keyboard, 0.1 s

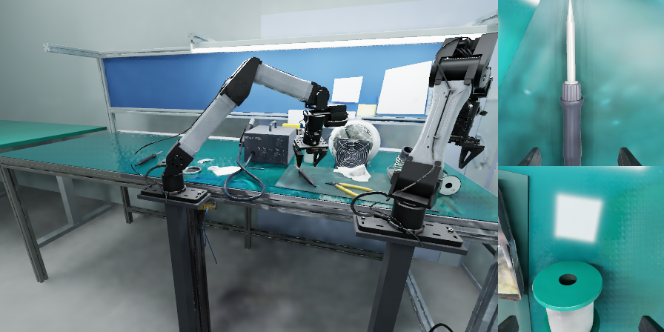R 640 226 735, -10 100 -1, 98 9 -19, 89. L 211 257 821, -2 96 29, 99 -2 13, 58. Camera 314, 0 31 95, 100 0 0

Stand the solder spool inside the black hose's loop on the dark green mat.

R> x1 L> d1 f1 x1
